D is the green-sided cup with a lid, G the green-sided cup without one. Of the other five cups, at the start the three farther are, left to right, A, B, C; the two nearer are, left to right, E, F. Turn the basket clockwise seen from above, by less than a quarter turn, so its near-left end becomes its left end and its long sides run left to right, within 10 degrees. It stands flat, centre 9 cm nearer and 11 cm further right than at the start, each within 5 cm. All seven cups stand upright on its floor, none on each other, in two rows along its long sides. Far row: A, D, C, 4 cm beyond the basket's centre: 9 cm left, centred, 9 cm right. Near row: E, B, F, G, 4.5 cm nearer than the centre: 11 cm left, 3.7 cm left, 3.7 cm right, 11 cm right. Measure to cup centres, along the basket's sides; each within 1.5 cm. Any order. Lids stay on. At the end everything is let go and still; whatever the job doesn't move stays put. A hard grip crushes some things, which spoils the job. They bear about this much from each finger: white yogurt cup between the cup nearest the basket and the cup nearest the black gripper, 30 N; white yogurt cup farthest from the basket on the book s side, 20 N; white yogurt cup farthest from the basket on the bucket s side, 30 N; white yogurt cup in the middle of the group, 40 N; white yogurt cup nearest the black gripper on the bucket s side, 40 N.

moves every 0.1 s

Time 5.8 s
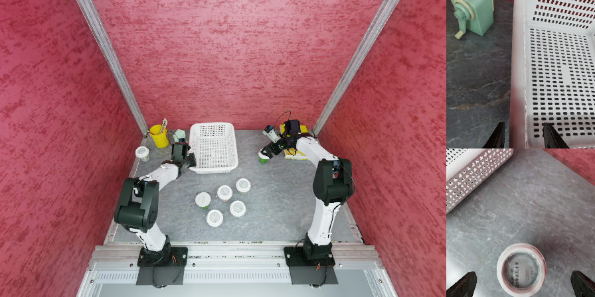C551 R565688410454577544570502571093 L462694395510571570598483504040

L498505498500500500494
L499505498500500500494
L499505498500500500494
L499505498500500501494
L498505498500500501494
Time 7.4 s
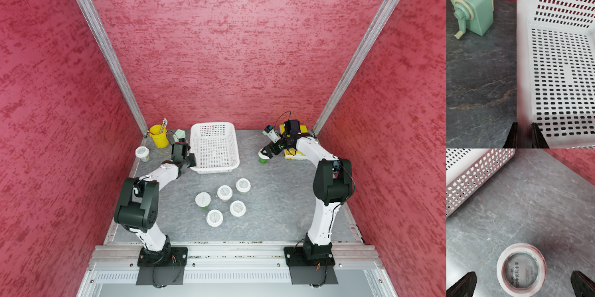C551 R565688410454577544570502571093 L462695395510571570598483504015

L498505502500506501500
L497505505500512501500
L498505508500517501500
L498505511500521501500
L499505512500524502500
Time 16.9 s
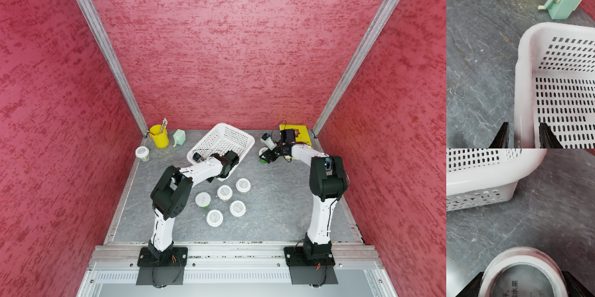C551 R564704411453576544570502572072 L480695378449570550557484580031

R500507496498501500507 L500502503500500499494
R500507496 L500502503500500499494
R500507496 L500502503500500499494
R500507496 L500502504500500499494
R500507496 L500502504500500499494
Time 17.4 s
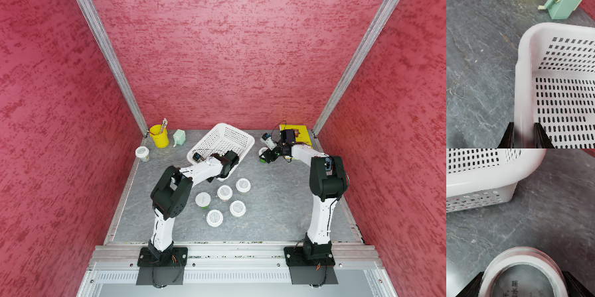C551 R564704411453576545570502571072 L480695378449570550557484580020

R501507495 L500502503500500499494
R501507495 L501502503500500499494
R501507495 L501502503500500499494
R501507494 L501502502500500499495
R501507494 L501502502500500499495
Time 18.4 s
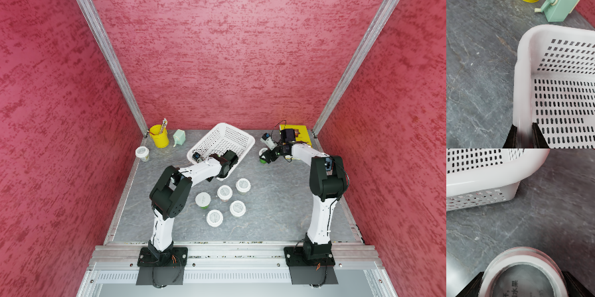C551 R564704410453577543570504571072 L480695380449569552558482579015

R501423499 L493502504498510499500
R500407502505500499500 L493502505497512499500
R500401500506500500500 L493502507497515499500
R501404496505500500500 L494502508496517498500
R495417493503500500500 L495502510496520498500
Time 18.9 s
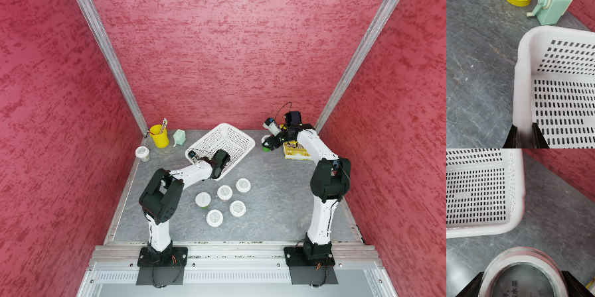C551 R564676413453577543570503571072 L474695382456568559567482572015

R490429490502500500500 L497502512496522498500
R479452490502500500500 L499501515496525499500
R472472492501500500500 L501501517497527499500
R470488495501501500500 L504502519496530499500
R472490500503502501500 L506502520497532499500
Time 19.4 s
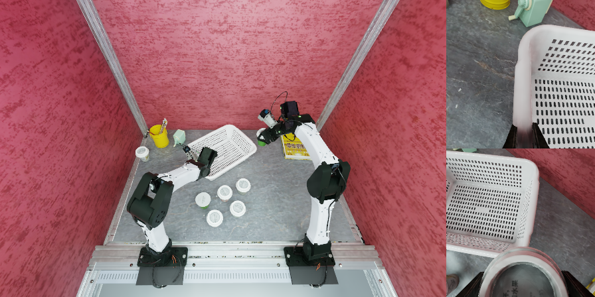C551 R553664410451577542568504573072 L468695388469569566581483556015

R475488505506503501500 L510502522497534499500
R478489508507503502500 L513502521497535499500
R478490509507503502500 L518502521497536500500
R478489510508503502500 L522502521498536500500
R478488510509503502500 L528502521499534500500
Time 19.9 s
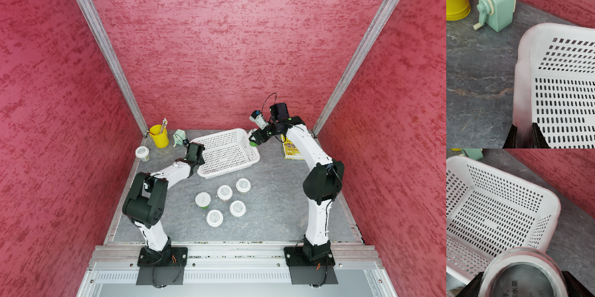C551 R543665410450575544569503573072 L468695397491570571594484528015

R478490510508503502500 L532502521499532499500
R477489510508503502500 L535502517499528499500
R477488512509503502500 L536502513499524499500
R476488512509503502500 L532502507499518499500
R475489512509503502500 L528502504499514499500
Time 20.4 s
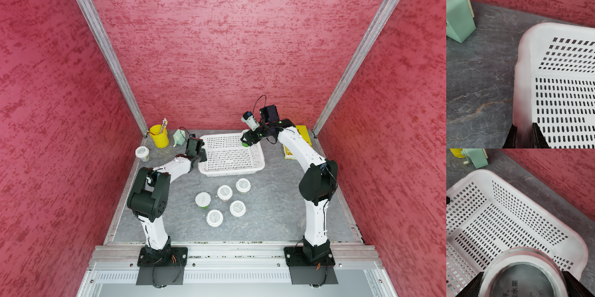C551 R533666410450573546569502572072 L474695403506570571598484508015

R473490512509503502500 L521502501499511499516
R471489512509503503500 L518502499499509499516
R469490513509503503500 L516501499500507499525
R468491514510503503500 L513494503503505497515
R472498515509503503500 L512478505504505497513
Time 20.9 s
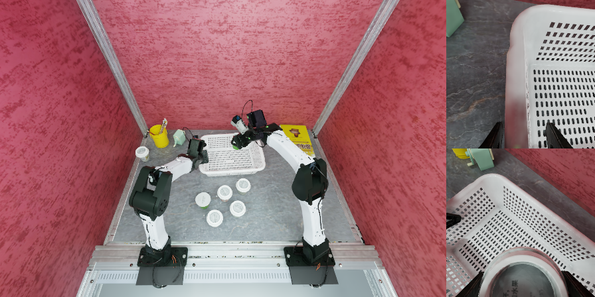C551 R521673410450573546569501573072 L476698401508573567599486503046

R475502516509503503500 L511464505503504497506
R485509517508503502500 L514445496502510497500
R492518516506503501500 L517427487501515497500
R497522515504503500500 L520435466498525498540
R498521514504502500500 L523452449495534499540
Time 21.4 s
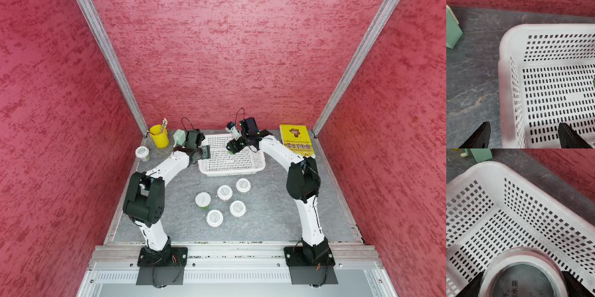C551 R516686412451574545569501572072 L478683396515576563599488491079

R497513513504502501500 L524477435490540502525
R497506513505502502500 L526492430488543504505
R497499513506502502500 L526498426487544506500
R498496512506502502500 L525497425489545506500
R498491511506501502500 L526493424491545507500
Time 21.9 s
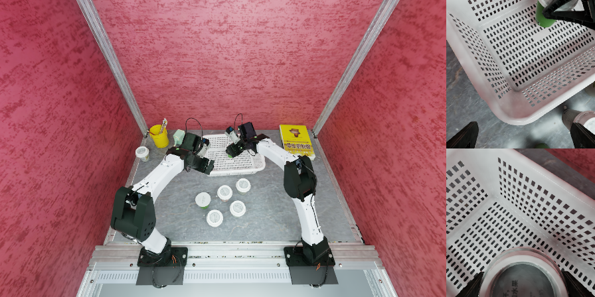C551 R516694412452576544569502572072 L483681372530587538586492449093

R498489511506501502500 L524492424492545507500
R499487511506501502500 L522492425493544508500
R499486510506501502500 L520493425493543508500
R499486510506501502500 L518493425495543509500
R499486510506501501500 L517494425496542509500
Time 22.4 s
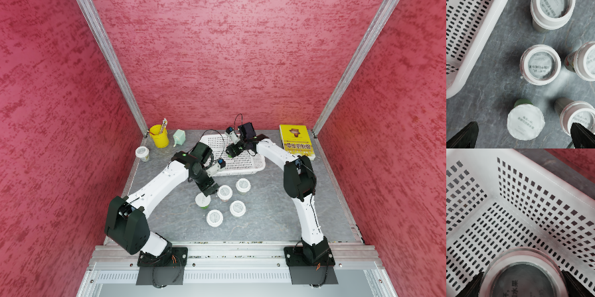C551 R516694413452575544569502572072 L491680345529595512548496413093

R499487509506501501500 L514498429498539510500
R499487509506501501500 L510503435499535510500
R499487509506501501500 L507510447500529508500
R499486509506501501500 L505515457501524506500
R499487509506501501500 L504514471501517503500
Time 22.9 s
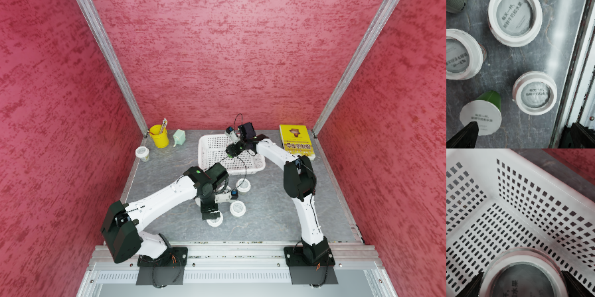C551 R516694413452575545570502572072 L494686322515599499508497400093

R499487508505501501500 L506511480502512500500
R499488507505501501500 L508503491502507497500
R499488507504501501500 L509497497502504495500
R499488507504501501500 L509494500502502494500
R499488507504501501500 L509493500502502493500
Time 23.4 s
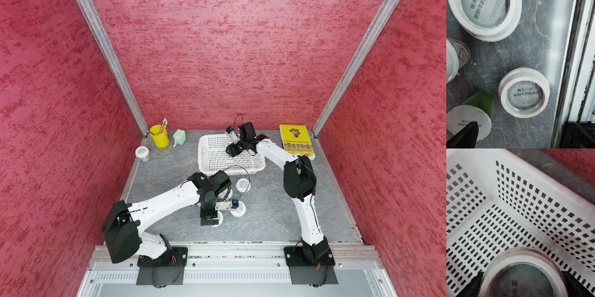C551 R515694413452575546570501572072 L493689319510599498501498400093

R499488507504501501500 L509493500501502493500
R499488507504501501500 L509493499501502493500
R499488506504501501500 L509493498501501494500
R499489506504501501500 L509493498501501494500
R499490505503500502500 L509493498501501494500
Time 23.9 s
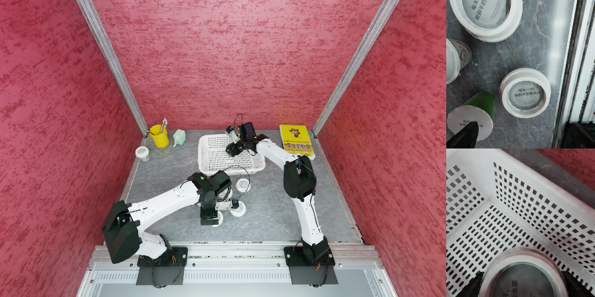C551 R516693414452574547570500571072 L493689319510600499501499400093

R498490504503500502500 L509493498501501493500
R498490503503500501500 L509493498500501493500
R499491503 L509493498500501493500
R499491503 L509494498500501493500
R499491503 L509494498500501493500
R499491503 L509494497500501493500
R499491502 L509494497500501494500
R499491502 L509493497500501494500
R499491503 L509493498500501493500
R499491502 L509493498500501494500
R499491502 L509493498500501494500
R499491502 L509493497500501494500
R499491502 L509493498500501494500
R499491502 L509493498500501493500
R499492502 L509493498500501494500
R499492502 L509493498500501494500
